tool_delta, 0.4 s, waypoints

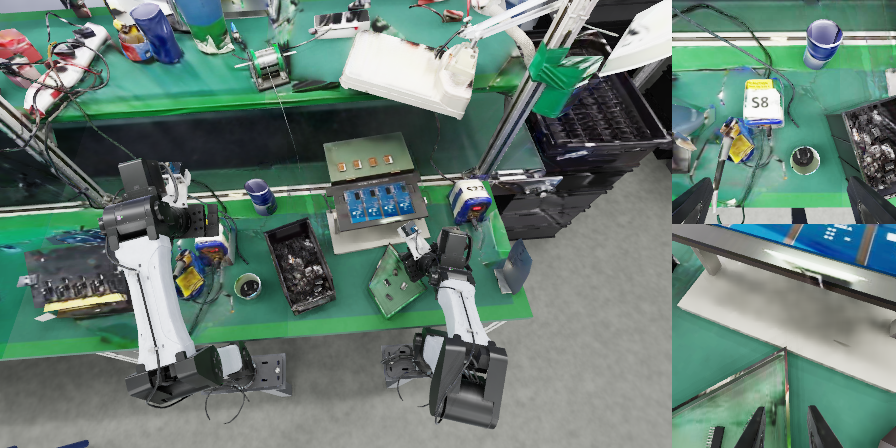R 169 902 388, -40 70 59, 84 1 55, 31. L -325 673 367, -4 89 46, 100 1 7, 95. Camera 980, -2 88 47, 100 2 0

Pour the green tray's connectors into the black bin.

R485502511502506494499
